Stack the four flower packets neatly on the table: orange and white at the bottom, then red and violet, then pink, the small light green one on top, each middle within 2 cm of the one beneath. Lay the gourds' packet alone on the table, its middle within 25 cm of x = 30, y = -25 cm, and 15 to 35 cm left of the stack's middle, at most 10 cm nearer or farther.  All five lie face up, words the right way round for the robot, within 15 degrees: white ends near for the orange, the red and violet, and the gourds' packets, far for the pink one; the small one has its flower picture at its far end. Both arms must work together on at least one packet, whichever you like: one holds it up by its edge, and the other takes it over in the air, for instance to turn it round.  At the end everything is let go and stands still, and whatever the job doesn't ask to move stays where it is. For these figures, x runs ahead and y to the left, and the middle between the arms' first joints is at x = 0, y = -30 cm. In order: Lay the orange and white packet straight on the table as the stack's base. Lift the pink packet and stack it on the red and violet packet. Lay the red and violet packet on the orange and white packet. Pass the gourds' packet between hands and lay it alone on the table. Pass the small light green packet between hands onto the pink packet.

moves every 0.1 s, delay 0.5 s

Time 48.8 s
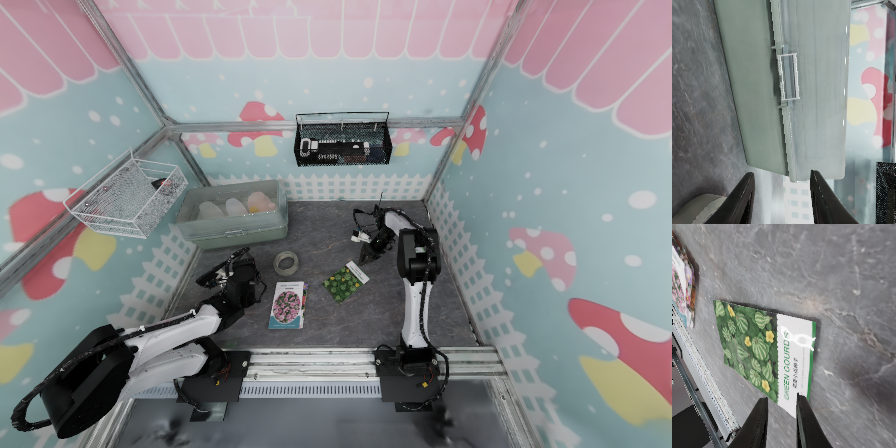C552 R530689346443572460556569546019 L416666342463525590503404528040

R503522499
R503521500
R502518503
R502516503
R502515502
R502515501
R499515497
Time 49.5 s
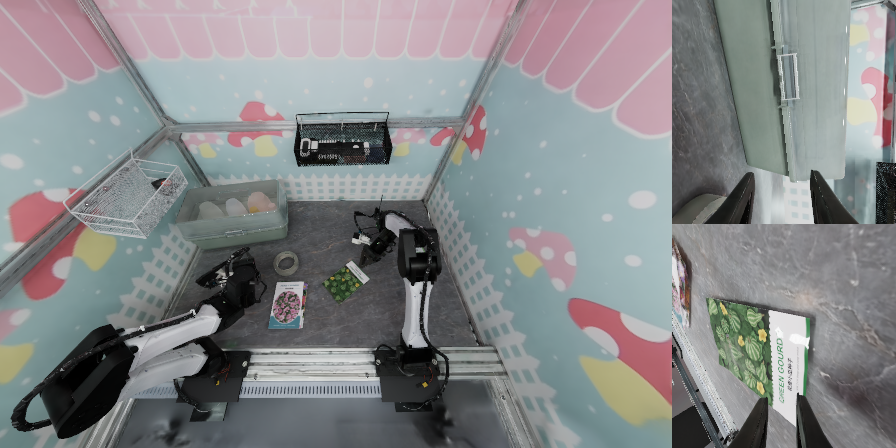C552 R530693345443572461556569546019 L416666342463525590503404528040

R496514495
R491511492
R489510490
R490513491501499497488
R492515494502499496488
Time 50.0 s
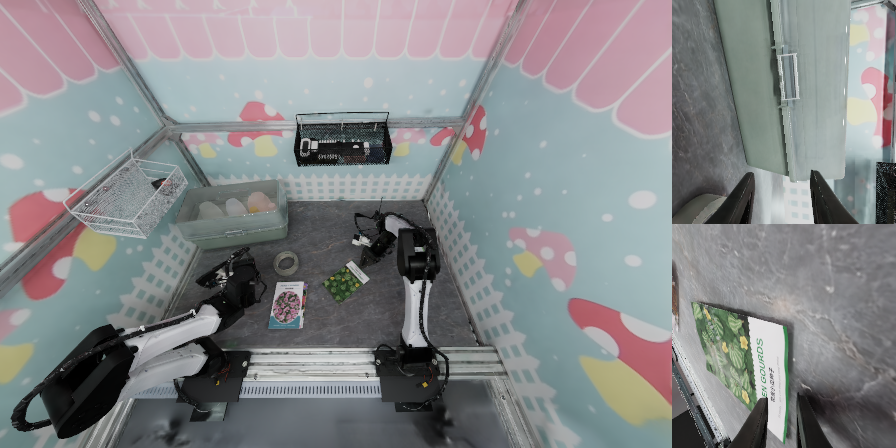C552 R531697346443572462556569546020 L416666342463525590503404528040

R497515498502499496486
R502513502502499496494
R503511502502499496500
R503511502502499496500
R505498503502499496500
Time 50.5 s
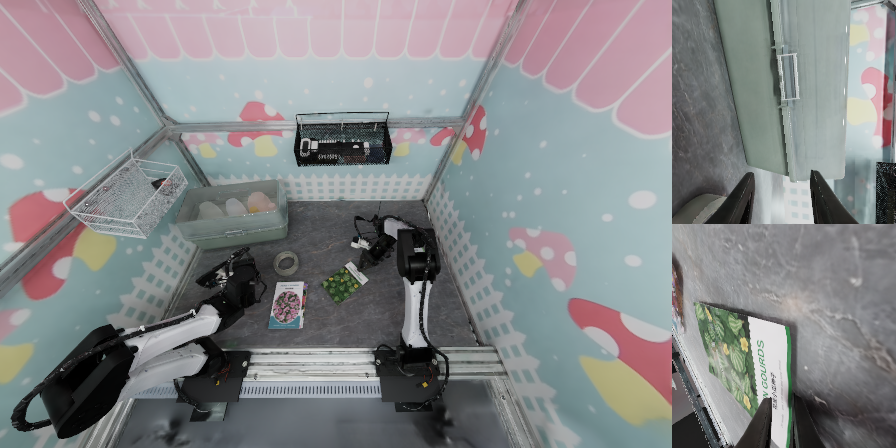C552 R527699343440570461555572543007 L416666342463525590503404528040

R506484504502499496499
R506469504502499496499
R505456502502499496499
R504463498501499497499
R504473496502499497499
R504485495501499497499
R503491496501499497499
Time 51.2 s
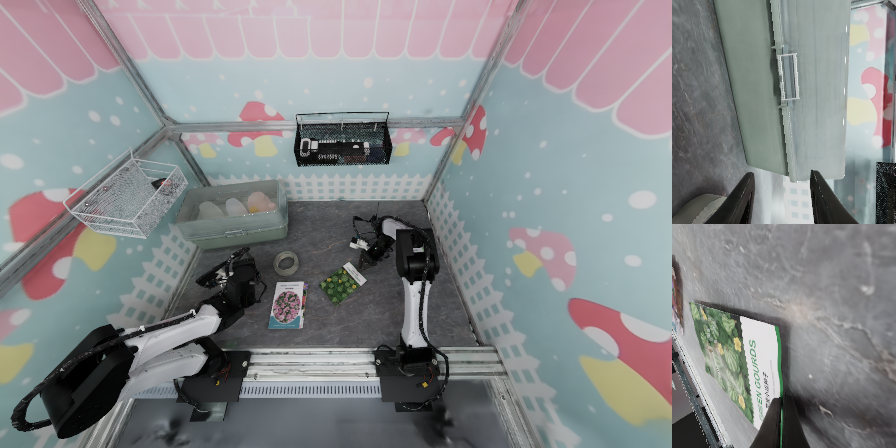C552 R527698344440570461555571544002 L416666342463525590503404528040

R503492497502499497499
R503493498502499497499
R503493499502499497499
R502495499
R502498499
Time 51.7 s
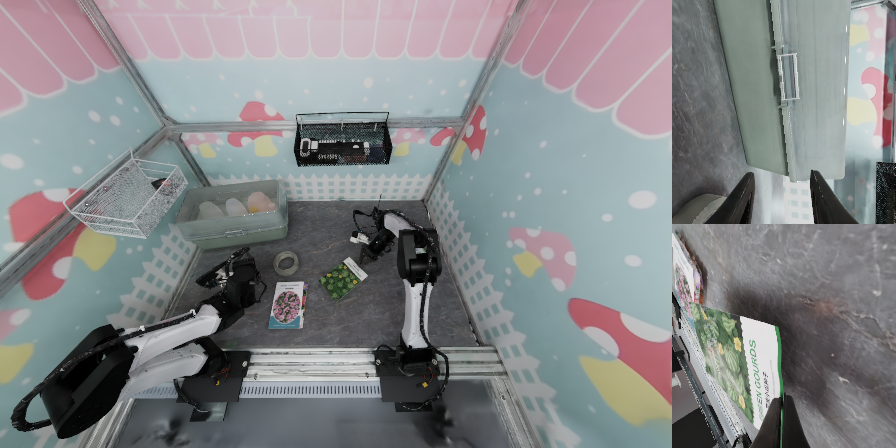C552 R527689345440570461555571543001 L416666342463525590503404528040

hold
hold
hold
hold
R495497501499504501499
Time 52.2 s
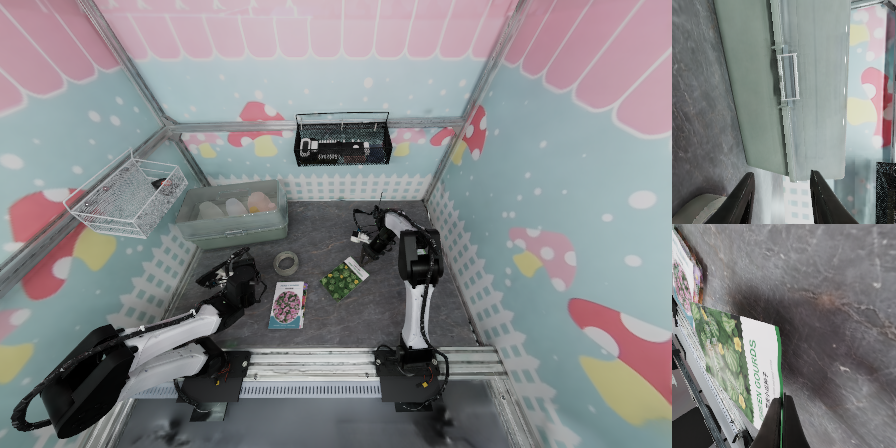C552 R529687344443572462556569546001 L416666342463525590503404528040

R491494502499508501499
R483488503497515501499
R475485505496521502499
R468483508496524503499
R466484509495526504499
R466486512495528504499
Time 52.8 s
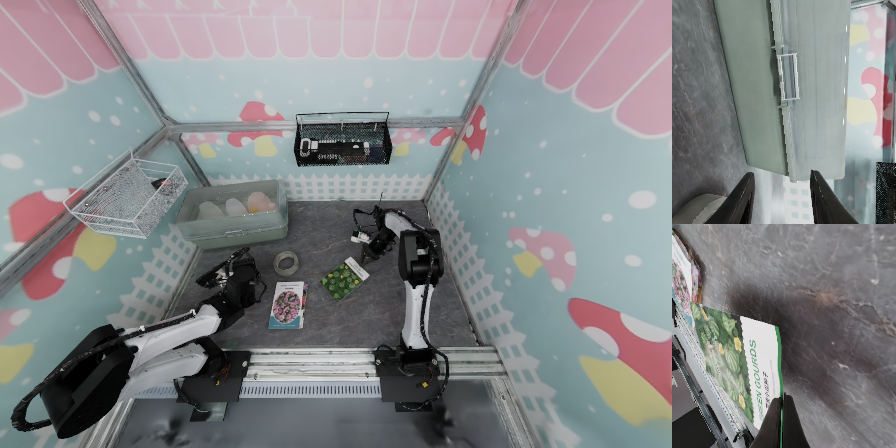C552 R529687344443573462558569544001 L416666342463525590503404528040

R466487513495529505499
R466487514495529505499 L510499499500502500500
R466487516496529505499 L519496499500504500500
R468488517497527505499 L532495498500507500500
R471489517497525505499 L539497497499507500500
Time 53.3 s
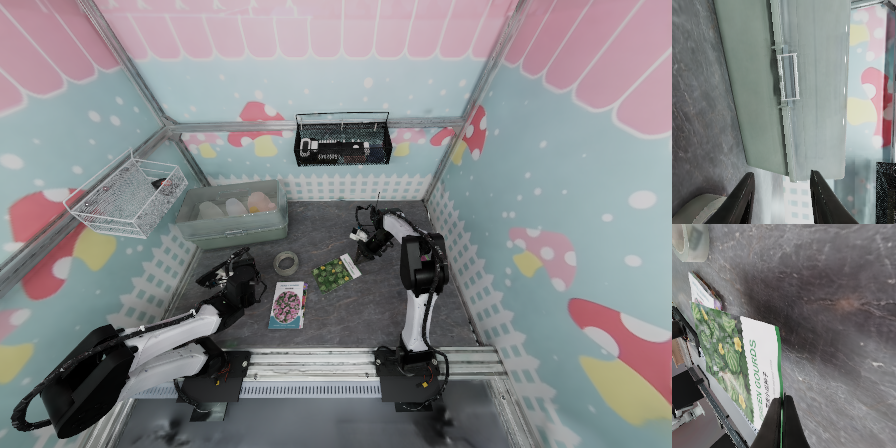C552 R520681343436572474569569522001 L416666342463525590503404528040

R475490517498521505499 L536501497498506500500
R476491517498520505499 L535503496498505500500
R476491516499520504499 L535503496499505500500
R477492515499519503499 L534504496499505501500
R478492516500519502499 L535505497499505501500
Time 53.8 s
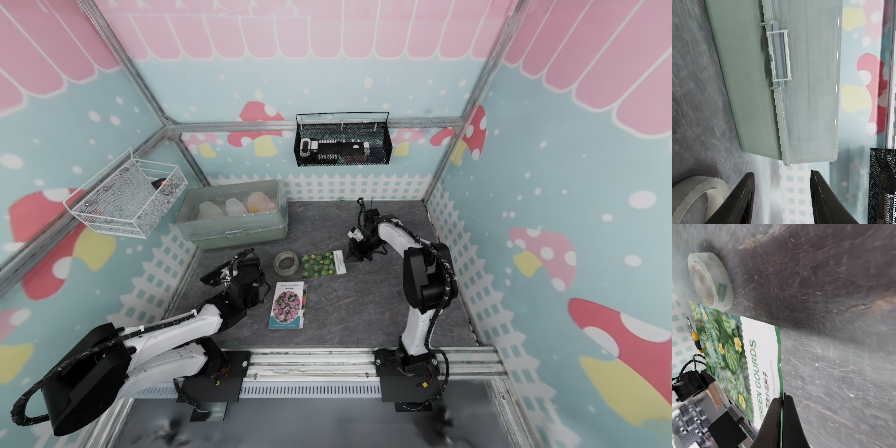C552 R510677343431572490572569494001 L425663342471523593505404526040

R478492518501520502499 L536505497499505500500
R480494517501519502499 L535504497500505500500
R481494517501519502499 L533505497500505499500
R483494518502517502499 L529506497500504499500
R485495518502516502499 L526505498500504499500
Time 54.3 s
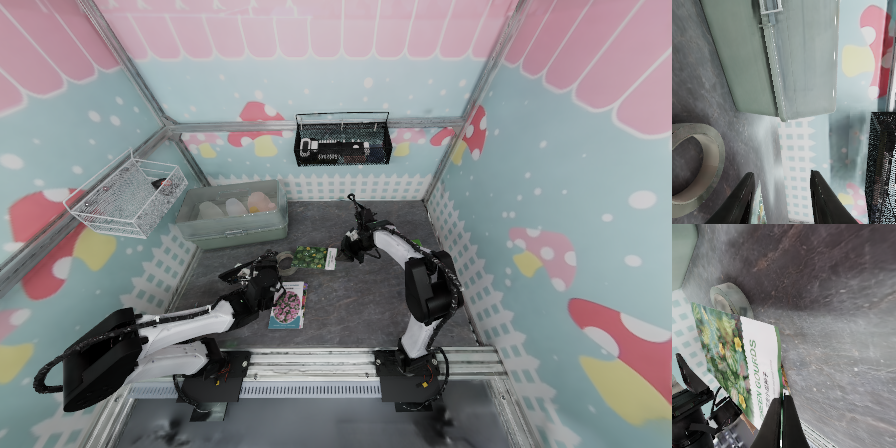C552 R502674344429570501568569473001 L442663342482524595509404526040

R486495516503514502499 L522504499501503498500
R488495515504511502499 L517503499
R490495514504509502499 L515504499501502498500
R491495514505508502499 L512503499
R492495513505506502499 L510503499500501499500
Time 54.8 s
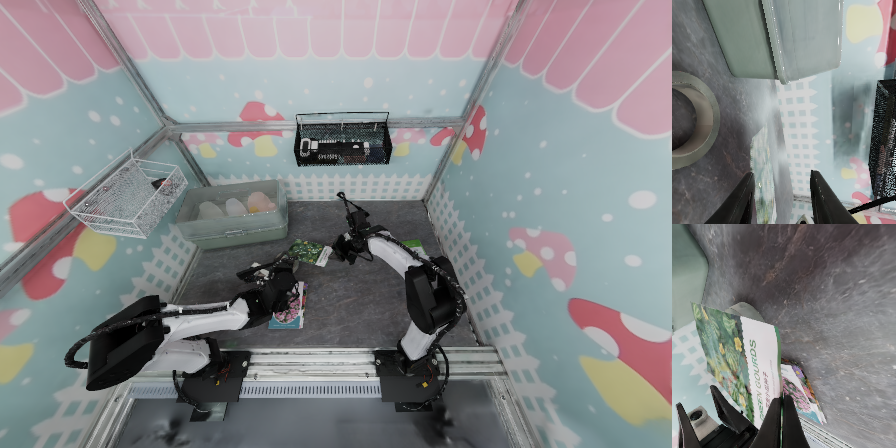C552 R496673345431571512561566457001 L456664341491525596513404526040

R491495512506505502499 L510504499
R491495512506505502499 L510504499500501499500
R491495512506505502499 L510506499
R492495511506504502499 L507506499
R493495511506503502499 L505504499
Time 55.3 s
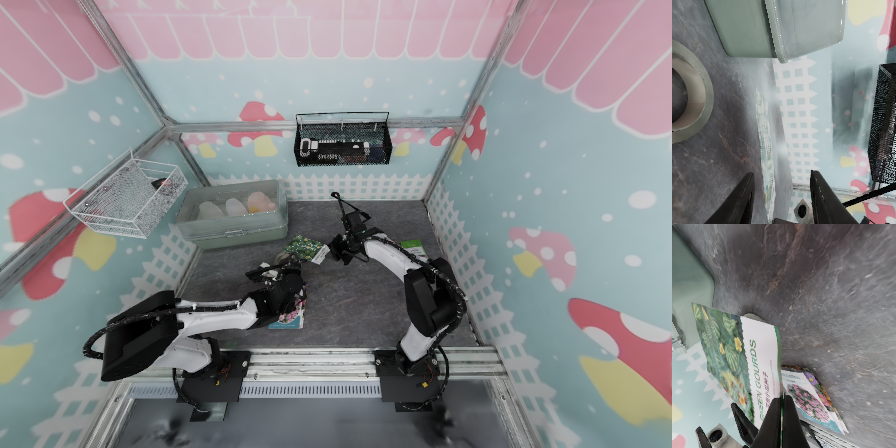C552 R493673346433572517556565448001 L462665341495524597513404525040

R494495511506502502499 L502503499
R495495511506501502499 L501503499
R495495511507500502499 L501503499
R495495510507500502499 L501503499
R495495509506500502499 L500503499
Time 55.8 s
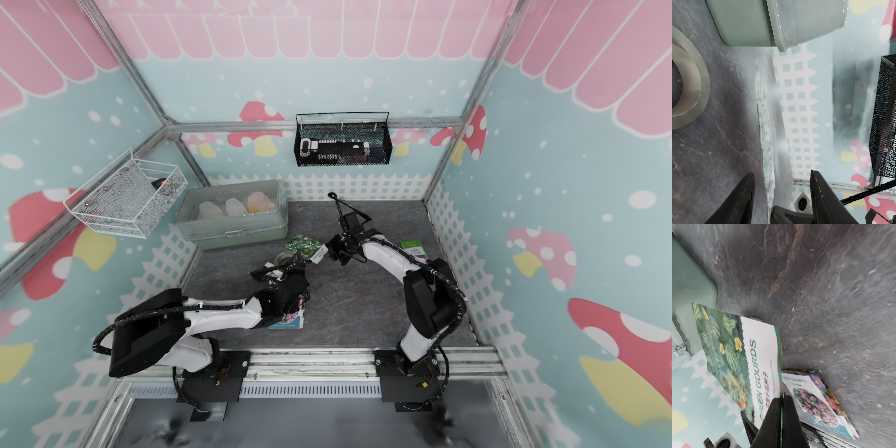C552 R492673346434573520554564445001 L465665341497525597514404525040

R496496507505500501499
R497497504503500501499
R499499503
R500500501
hold
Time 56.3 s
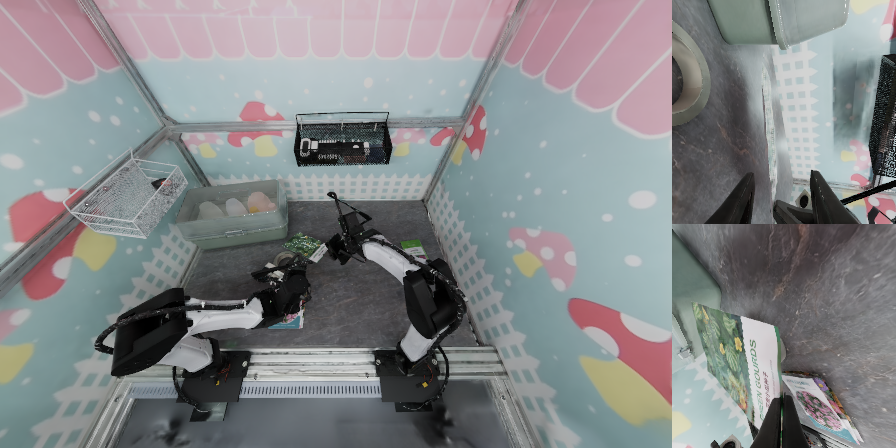C552 R491672347434572523553566447001 L465666341496525597513404525040

hold
hold
hold
hold
L499504511500501501500
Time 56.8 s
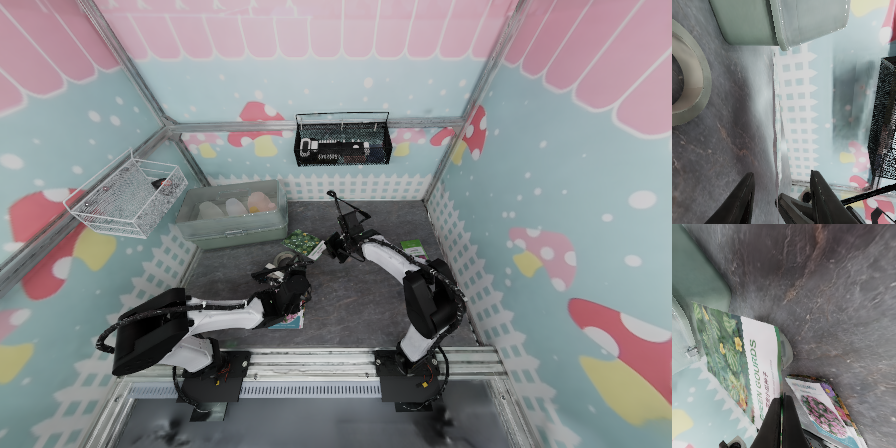C552 R491671349433570525552568449001 L465666341496524597512404525040

L499507519
L500509524
L502505520
L505500517500503500500
L506498515500504499500
L505499515500503500500
L503501514500503501500
L504501512500503501500
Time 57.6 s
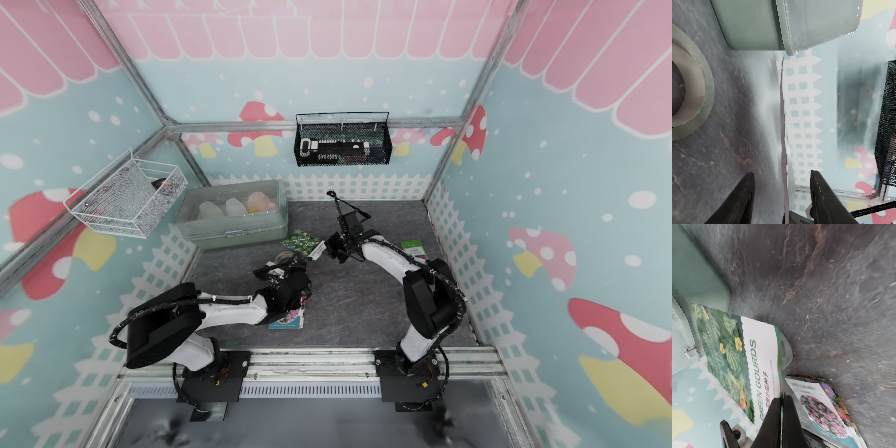C552 R491671349433570525552568449001 L464670346493525597513404526040

L503500511500503501500
L503499511
L503500511
L503500509500503500460
L503500506499503500460
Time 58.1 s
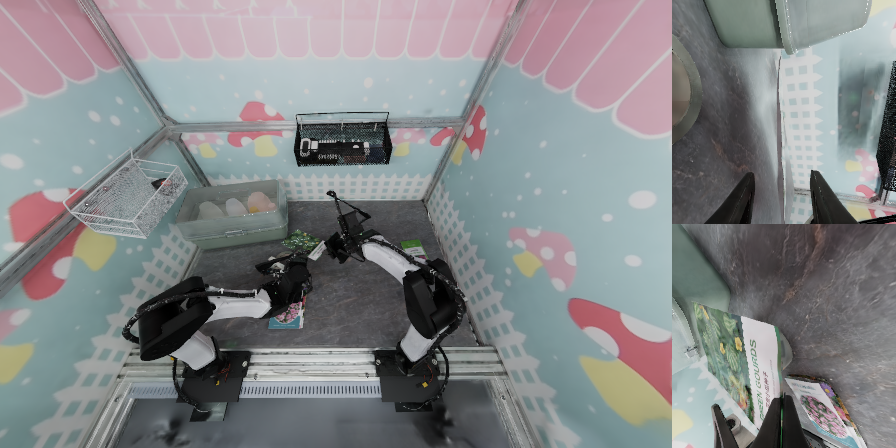C552 R491672349433570525552568449001 L465670350494525597512404525040

L503498504500503500481
L503497503
L503497503
L503497503
L503497503
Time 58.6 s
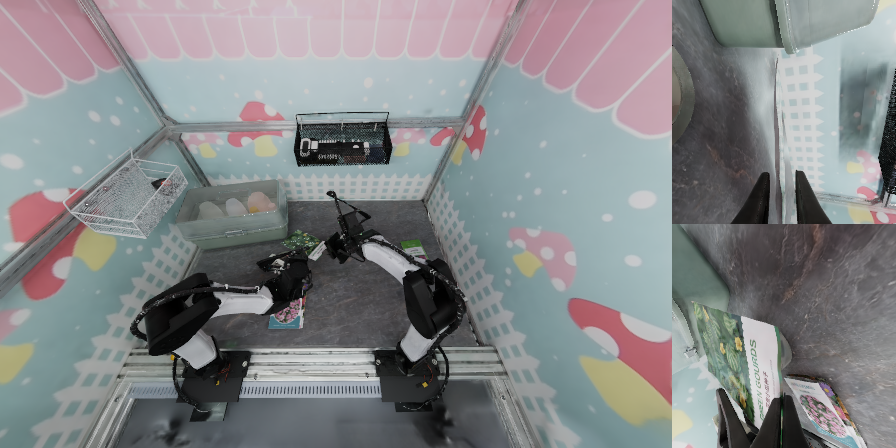C552 R491672349433570525552568449001 L465671353495525597512404525004

L502497502
L502498502
L502498501
L501498501
L501498500
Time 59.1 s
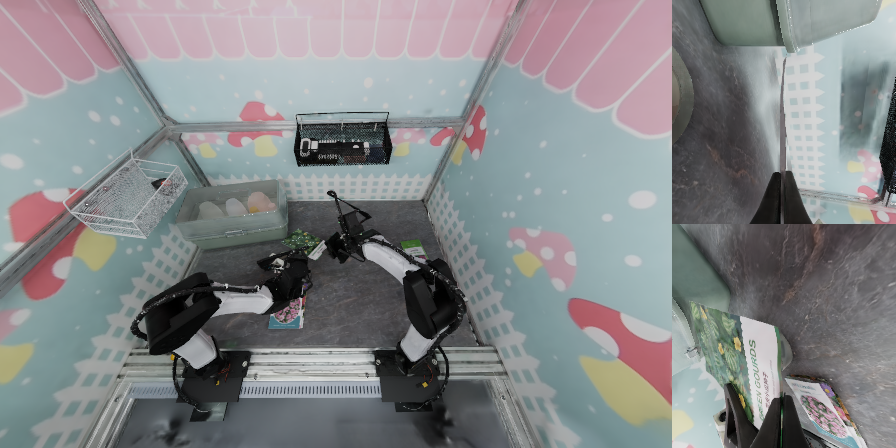C552 R491672349433570525552568448001 L465671353496525597512404526003

L501498500
hold
hold
hold
hold
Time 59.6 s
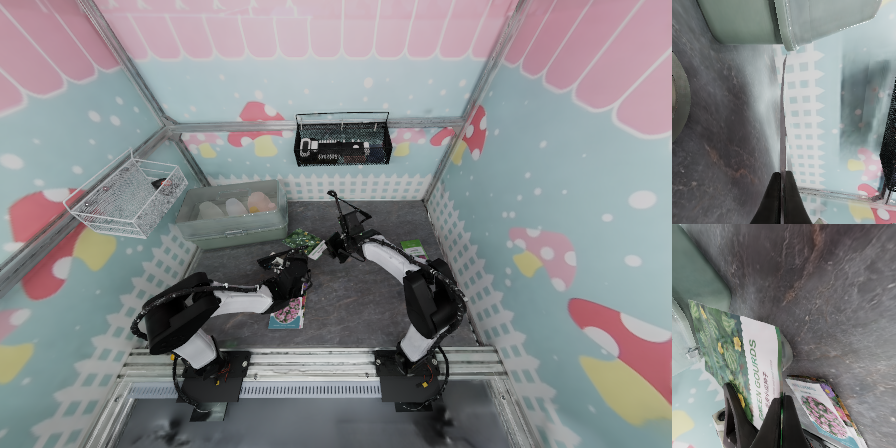C552 R491671349433570525552568448001 L465671354497525597513404525003

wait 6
R500499498500499500530
R501499498500499500530
R506492497500500500519
R513484498 L497504498
R520475496 L489500495497501504497
R526468496 L481497492495502507497
R526474502502501499500 L469493485492506513497
R523483506503499496500 L459494481489508518497
R516489508503498495500 L463502481488509519497
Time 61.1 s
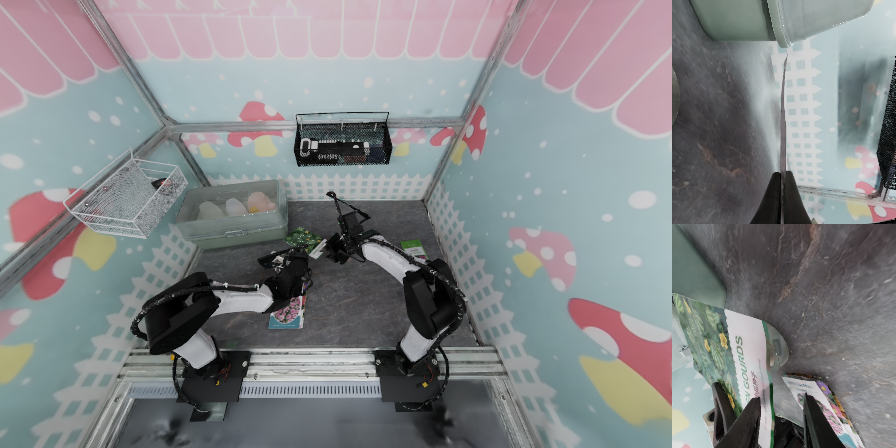C552 R491672347434572523554566449030 L466670354498524597513404524003

R522494511504496490500 L464511479485511521497
R531499514504495485500 L463520477482514523497
R529501516504496486500 L468524479483512521497
R534507515504495482500 L467522477482515520497
R538511513503494479500 L466525474480518520497
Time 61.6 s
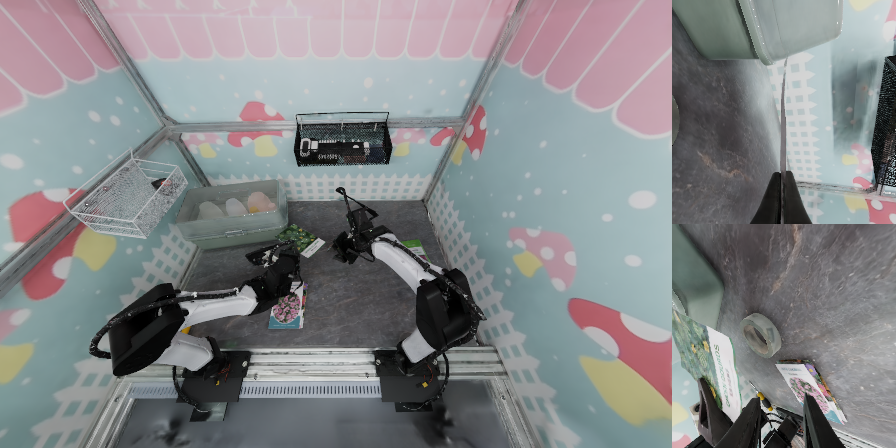C552 R499665344436574520558564450030 L457660352501526597519405525003

R532509513503495482500 L472527476482515517497
R537509514504495481494 L471526474481518515497
R540510514504494479494 L472531471478522515497
R546511516504493475495 L466530469477525513497
R550512518504492473500 L466525467478527510497
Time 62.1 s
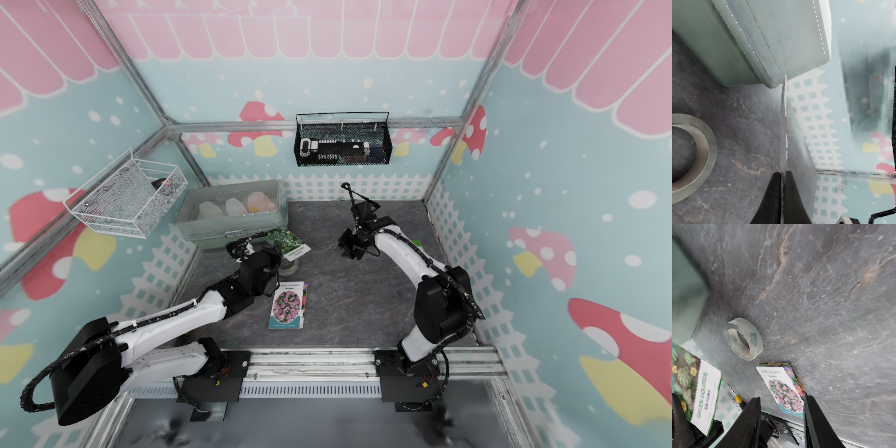C552 R507665345446583517572555458030 L444657348509539592538413533003

R551513517504491472500 L474522466479531505497
R552513516504491472500 L479521466480534501497
R553513516504491472500 L484521465482536495497
R553512517505491472500 L488521465484537491497
R554511518505491472494 L492521464488536486497
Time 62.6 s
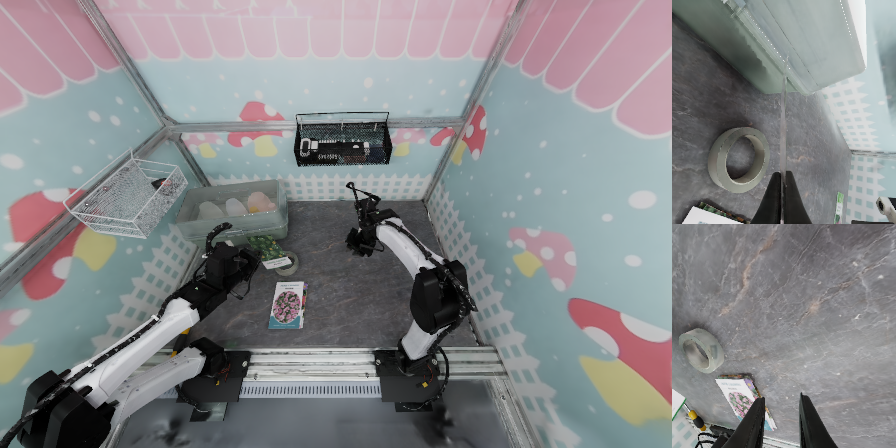C552 R519668348465593514587538468023 L427660343517556581554426540003

R554512519505491471494 L495518465492535481497
R554514518505491471500 L497517466499532477497
R555516517504491471500 L497516469504529474497
R555517517504491471500 L500519472511523473497
R555515519505492471500 L501519476516518473497
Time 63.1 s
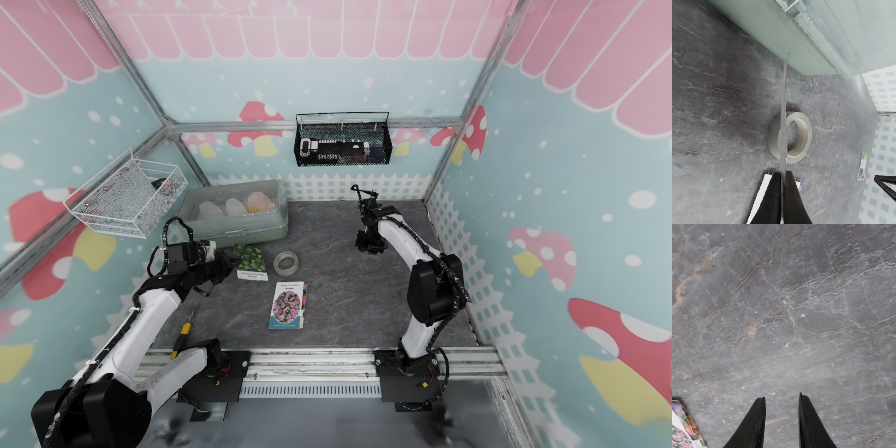C552 R533672350489599513597513482022 L412666338536569563563432538003

R553514519506492471500 L504521481519511476497
R551512520507493472500 L506524485519505480497
R542508519507495477500 L508516489516502485497
R543506520507495477500 L510511492511500488497
R543506520507495477500 L509507496507500492497
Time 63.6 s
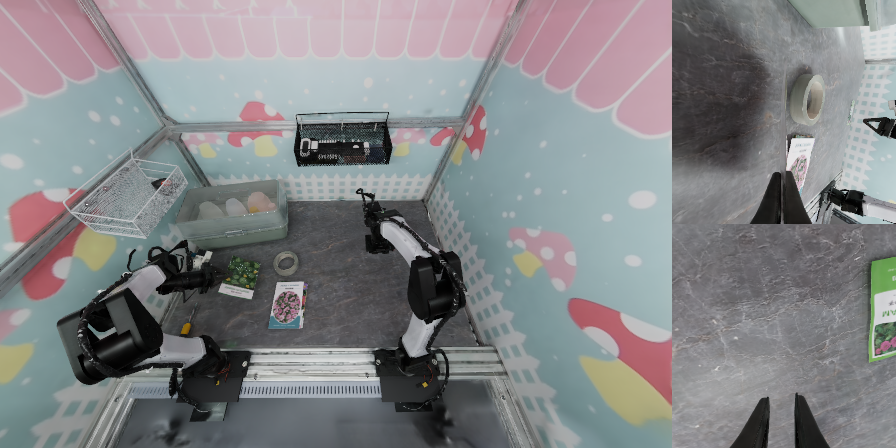C552 R548677353516597516599484498017 L403678331567558546554419523003

R538505517507496480500 L509503496503499492497
R536505516507497482500 L509500494500498492497
R532503517507498483500 L510497493498498491497
R531502516507499484500 L510495493497498491497
R529501515507499486500 L510495492496498491497
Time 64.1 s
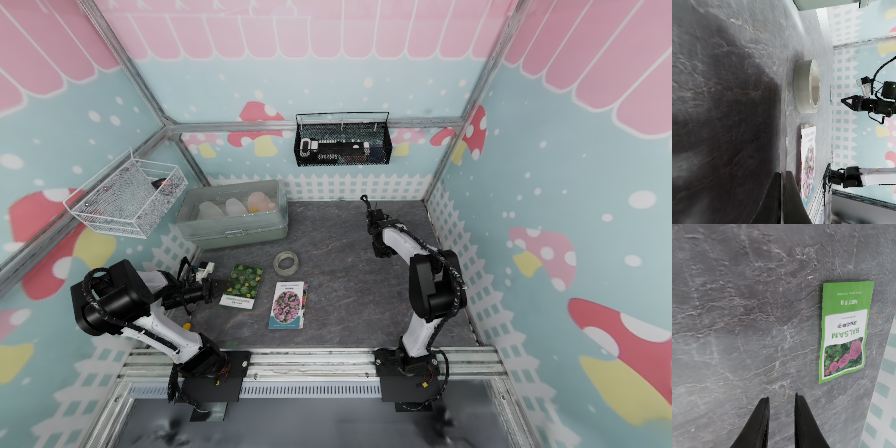C552 R562683356540589523589457512017 L401690327578538549542409502003

R526501513506500487500 L510495492495498491497
R524500512506501489500 L510495492495498491497
R522499511506502490500 L508495493495498491497
R522500510506502490500 L506496495496498493497
R522501508505503490500 L504496496497499495497
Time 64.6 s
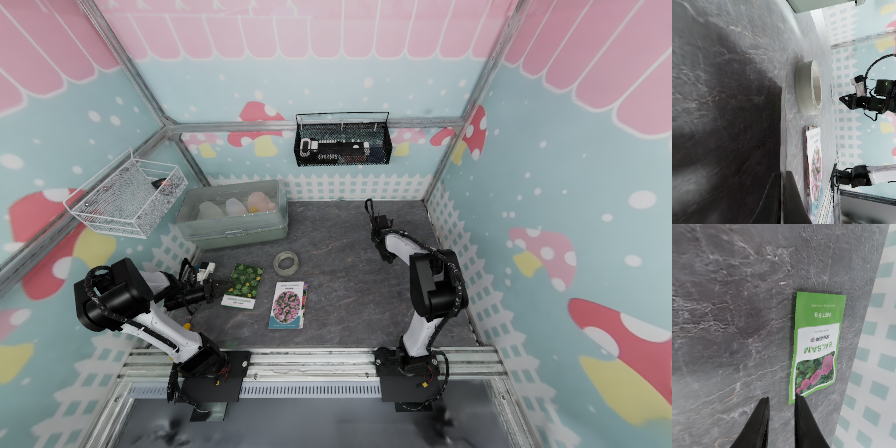C552 R570686358551581529580443519017 L401691328578537550543410498003

R520501508505503491500 L503497498498499497497
R517500507505504493500 L501498499
R515499506505504495500
R514498505505505496500
R514498504505505496500
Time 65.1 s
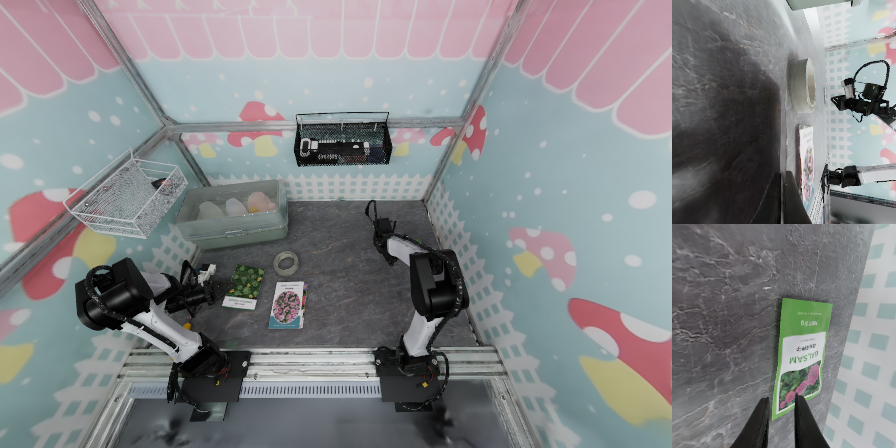C552 R574687359556576533574436521017 L403690326580533551537407502003

R513498504505505496500
R513498503504506496500
R511499503504505497500
R507499502503504498500
R503498502503502500500
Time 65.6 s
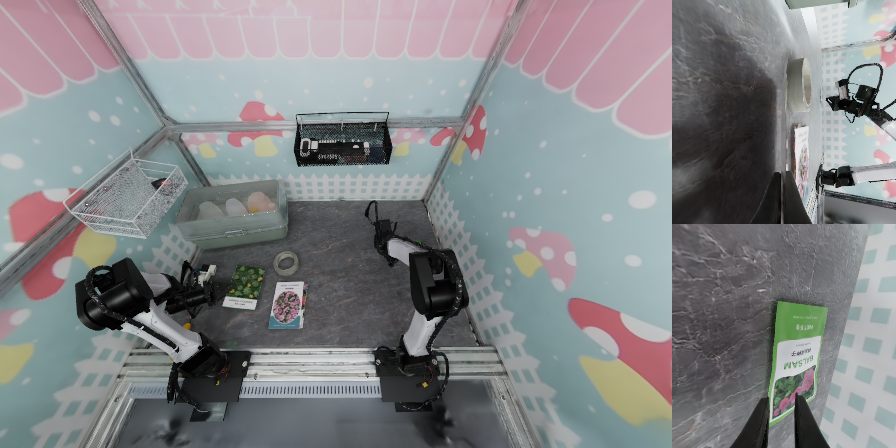C552 R575688360558574534572434522017 L404690326580532551535407503003

R501498501
hold
hold
hold
hold
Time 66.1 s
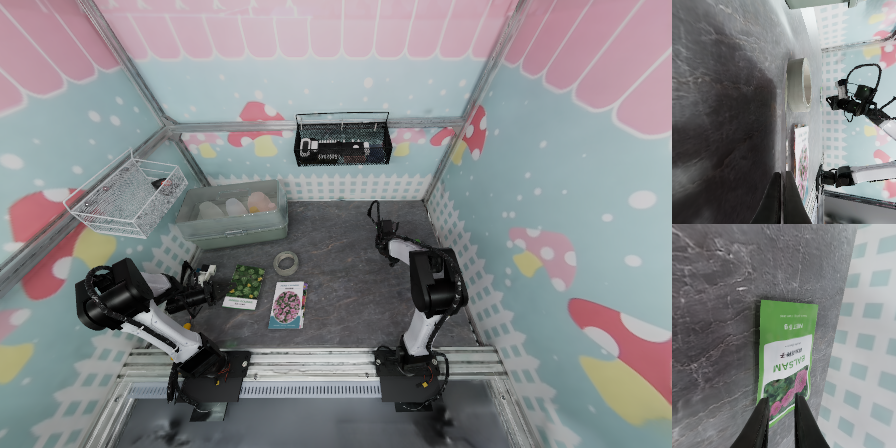C552 R578687361562571534570431517017 L404690326580532551535407503003

R503512502500502500500 L501501500500501506522
R507525504500504500500 L503501500501501511522
R507528503499503500500 L501506501501501516517
R504524501 L497513502501501519500
R500513502 L494520503500501519500
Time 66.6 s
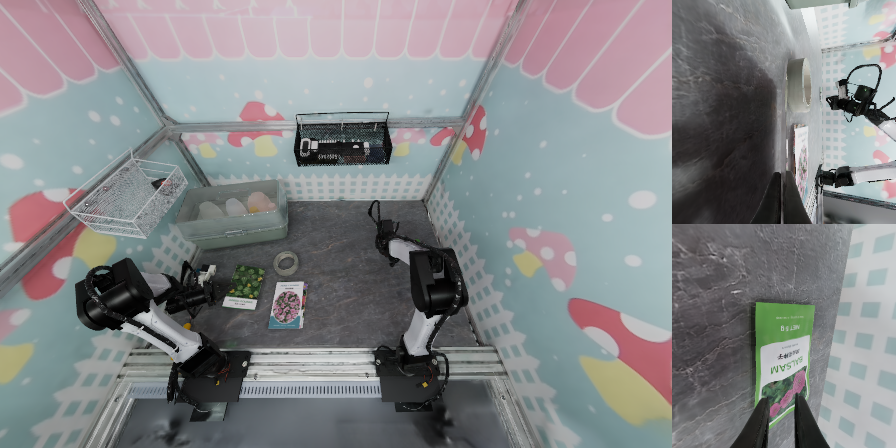C552 R578687361562571535570431516017 L404690326580532551535406503003

R497508504 L492523503499501519500
R497510503 L485516504500501516500
R497512500 L479509505501501512500
R502513500 L473497505501501508500
R505515499 L468487504501501506500
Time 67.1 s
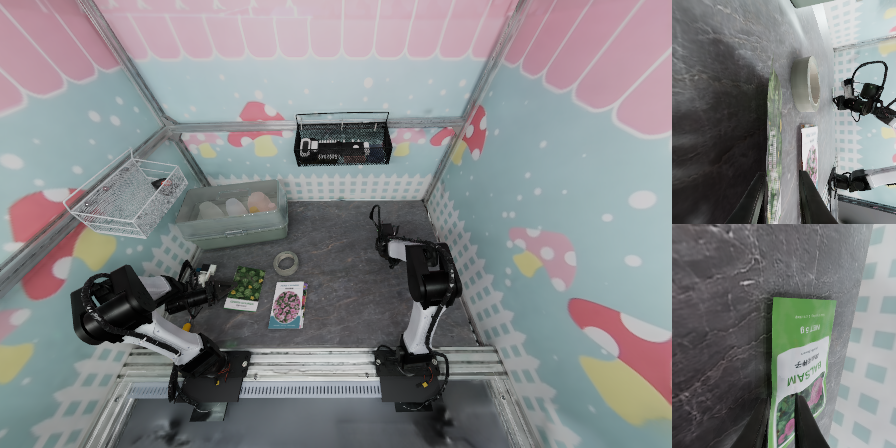C552 R580695361563571531571431515017 L405690325575540552546411503024

R508515499 L488484501499506503500
R512515498496499502500 L510485497497510499500
R510517497495498502491 L532485494495515496507
R506519496494497502491 L540482495495517495507
R500519496494496502500 L536480498497516497500
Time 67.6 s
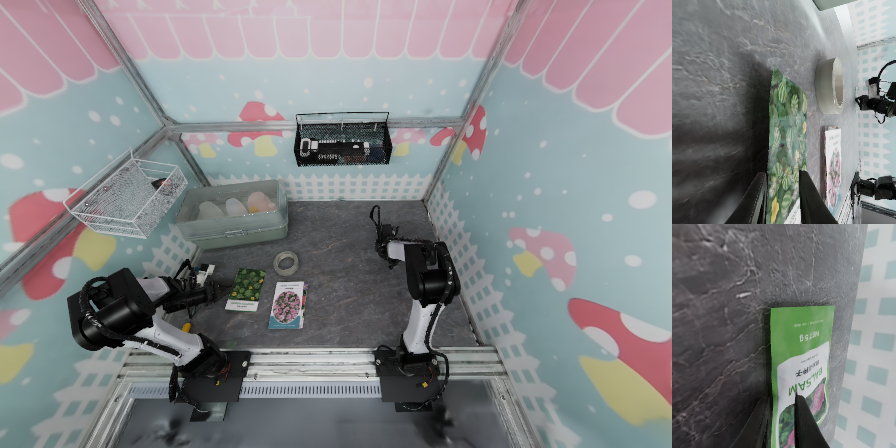C552 R581696363564569534570430511017 L397691327568550553557418504024

R496518496494496502494 L536478500498516497506
R495518496494497503494 L537477502498516496505
R494517495494497503500 L535478502497514495500
R494517495494497503500 L536477502497513494505
R494517495494497503500 L537476502496513493505
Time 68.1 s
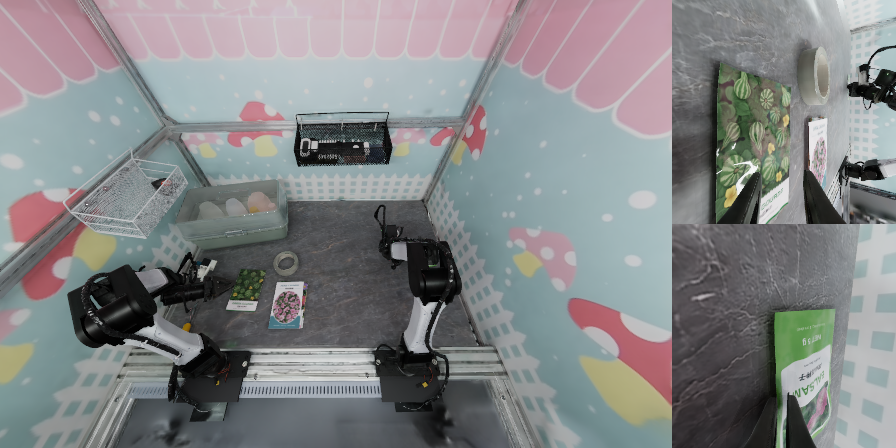C552 R585697364565568534570429508006 L405687326577549541553415501031

R494517495494497503500 L535478503497512493500
R492506495494497503500 L537478504496512493500
R491495494494497503500 L539479503495512492500
R491489494494497504500 L536482503494511493500
R492477495496497504500 L537483503494512492505
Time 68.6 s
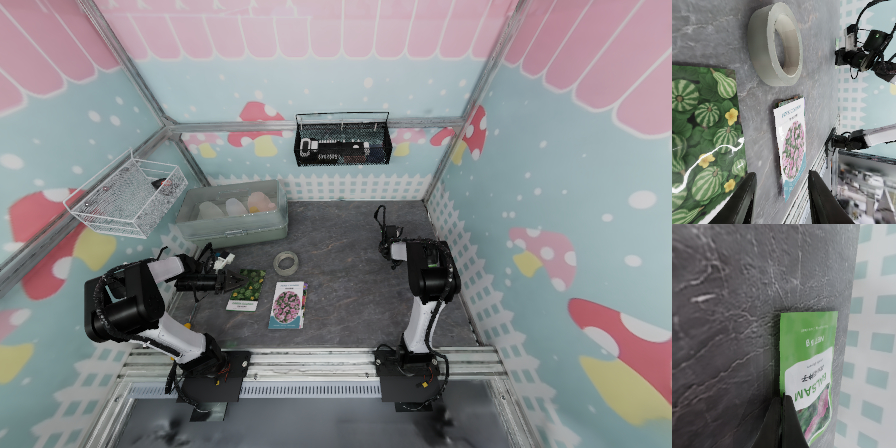C552 R585697364566567534569428508001 L421680326587546519548413493040

R492466497497498503500 L538483503493512492505
R493462501500498502500 L535484503494512492500
R494466506502498502500 L534485502494511493500
R495476505503499501500 L529486502495509493500
R495485504 L527488502496509494500
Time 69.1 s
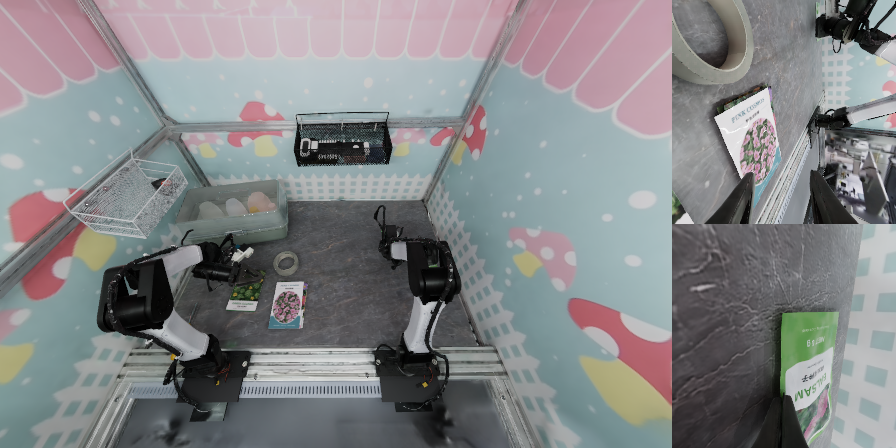C552 R585697362565569531569429511001 L435674326591541503541410488041

R496486505 L524490502497508494500
R496486506503499501500 L519491502498506495500
R496485507504499501500 L516493502498505496500
R496486507504499501500 L514494502499504496500
R497488506504499501500 L513495502499504496500
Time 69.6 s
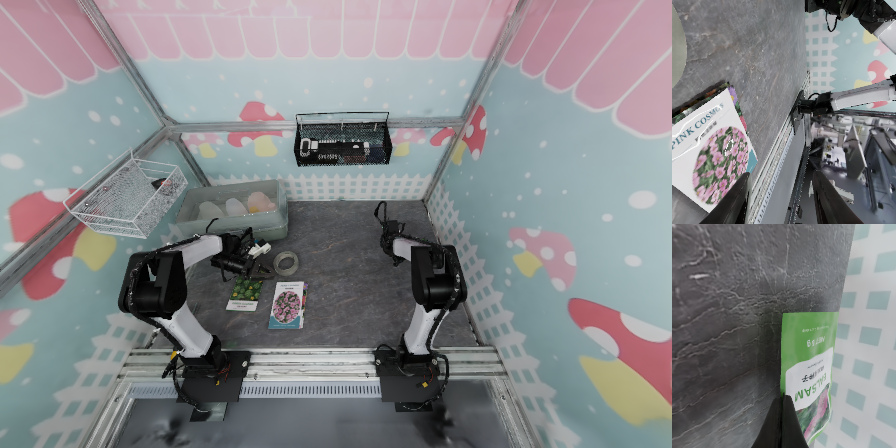C552 R585691361564571529571431514000 L448670327593534485533406489044

R498493504 L512496501499504497500
R500498501 L512496502499504497500
L512496502500504497500
L509497502500503497500
L506497502500502498500
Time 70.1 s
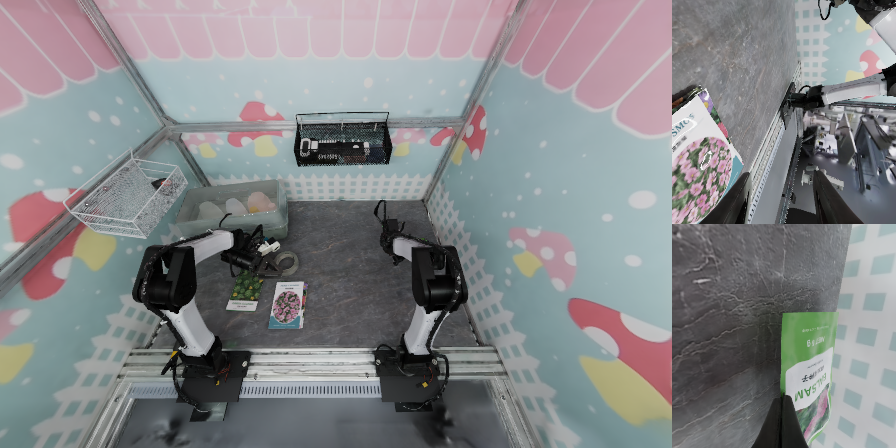C552 R584688362563571531571431514000 L455667327593530477528405490044

L504498502
L504498502
L504499502
L504499502
L503499502
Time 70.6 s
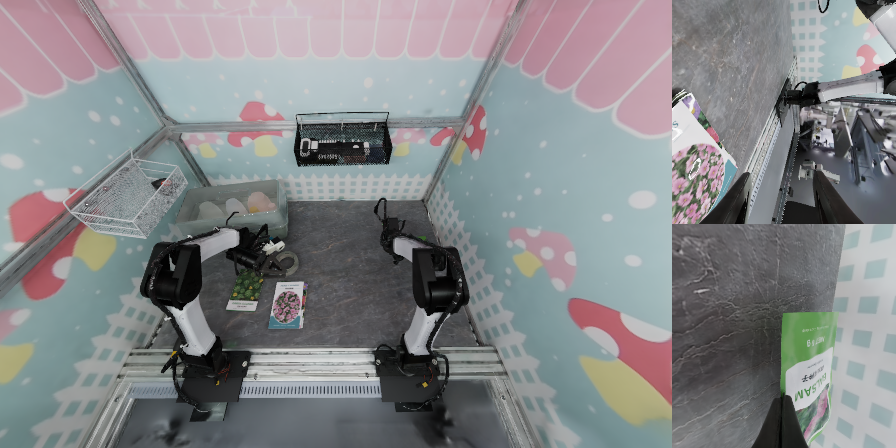C552 R583687362563571532571431513000 L458667327592528473526404490044

L502499501
hold
hold
hold
hold
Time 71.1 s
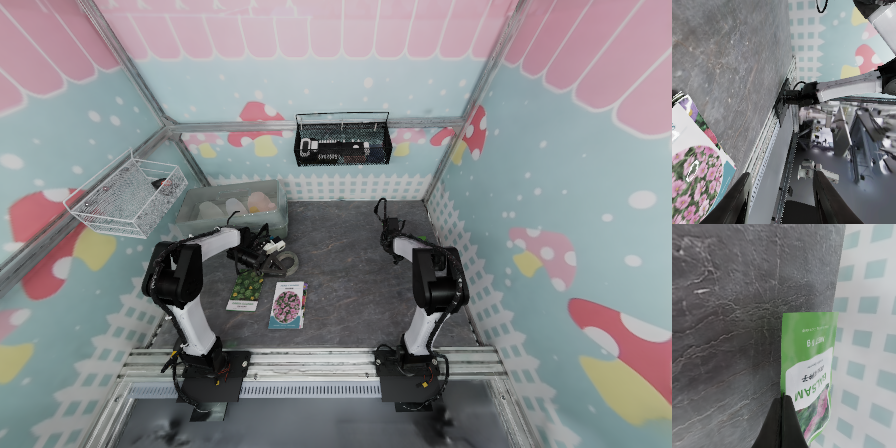C552 R583687362563571532571431513000 L459666327592527473525404490044

R495498498500496500500
R490496496500492499500
R481491493502485499500
R473488492503478499500
R468487492504474499500
R466486495505473499500
